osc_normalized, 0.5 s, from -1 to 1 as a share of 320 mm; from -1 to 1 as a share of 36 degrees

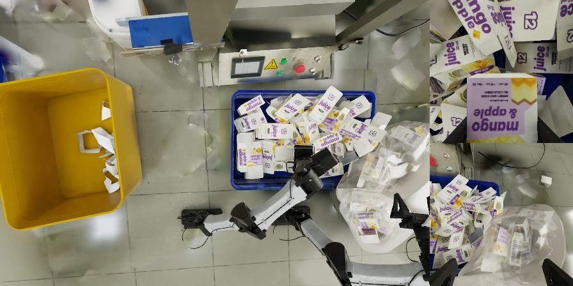R 218 -459 415, 75 -18 -64, -6 -98 20, 95. L 328 -195 178, 16 -35 -92, -99 -8 -14, 67. Camera 476 221 1063, -11 -6 -99, 0 -100 6

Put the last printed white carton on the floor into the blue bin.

[0.000, 0.000, 0.000, 0.000, 0.000, 0.000, -1.00, 0.000, 0.001, -0.041, 0.030, 0.024, -0.062, -0.79]
